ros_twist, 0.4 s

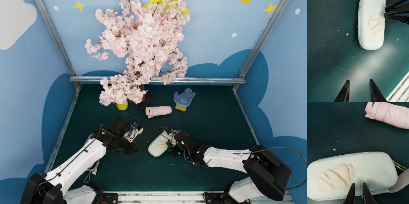R 270 -43 59, 59 45 -67, 62 -78 2, 13. L 216 135 117, 22 -44 -87, -65 -73 20, 30. Camera -122 67 891, 63 -3 -78, -1 -100 3

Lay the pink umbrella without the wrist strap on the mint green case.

right_twist: {linear: {x: 0.122, y: -0.041, z: 0.027}, angular: {x: -0.13, y: 0.11, z: 0.34}}
right_gripper: {position: 0.032}
left_twist: {linear: {x: 0.000, y: 0.000, z: 0.000}, angular: {x: 0.00, y: 0.00, z: 0.00}}
left_gripper: {position: 0.030}
